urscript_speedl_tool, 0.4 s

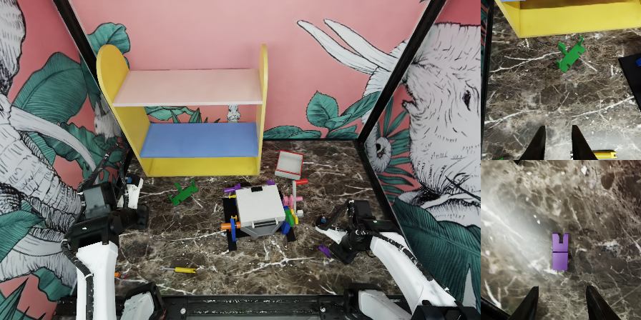R 323 818 283, -11 98 14, 70 -3 71, 45. L -301 658 349, 6 77 64, 100 0 -9, 25. Camera 878, 0 77 64, 100 0 0

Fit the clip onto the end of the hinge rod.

speedl(in_tool([-0.005, -0.004, 0.016, 0.02, -0.01, 0.00]), a=5) # right
rq_move(128) # right
speedl(in_tool([-0.001, 0.001, 0.000, -0.01, 0.00, 0.00]), a=5) # left
rq_move(188) # left
